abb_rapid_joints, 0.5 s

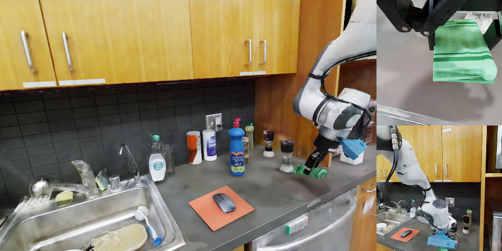R joints -5 6 -9 -151 72 169 -98, 430 -145 63, 34 10 -93, 23 -97 -2, 62. Camera -21 575 441, 90 -38 -21, -40 -91 -8
MoveAbsJ [-5.0,6.3,-9.2,-150.9,72.3,168.7,-97.8], vmax, fine, tool0;
g_MoveTo 61.9;

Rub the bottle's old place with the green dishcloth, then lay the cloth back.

MoveAbsJ [-10.5,12.4,-10.1,-146.1,91.6,164.8,-122.9], vmax, fine, tool0;
g_MoveTo 21.6;
